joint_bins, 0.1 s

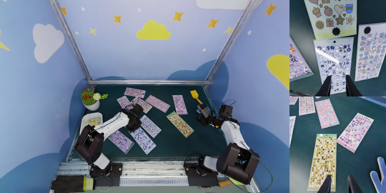R joints -26 73 49 -38 -41 -50, 304 -322 151, 61 44 -66, 58 -82 -1, 28. L joints -35 91 62 -53 2 -74, 246 122 80, 12 -12 -99, 62 -77 17, 25. Camera -123 65 893, 64 -1 -77, 0 -100 1

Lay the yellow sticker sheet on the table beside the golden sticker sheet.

128 128 128 128 128 128 76 147 123 129 120 131 154 57
